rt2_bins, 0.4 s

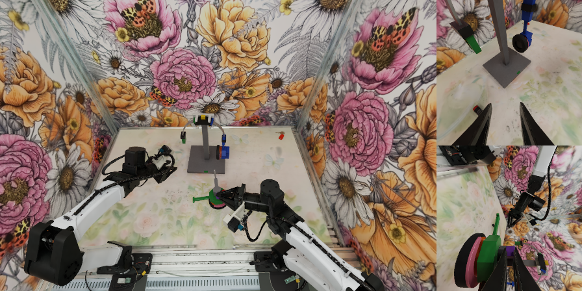R 169 -70 237, 28 95 -15, 22 9 97, 11. L 337 142 183, 59 -57 -57, -74 -67 -9, 44. Camera -140 -58 887, 64 -1 -77, -1 -100 0

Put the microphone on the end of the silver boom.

0 128 128 128 128 128 129 255 161 149 107 145 189 215 133
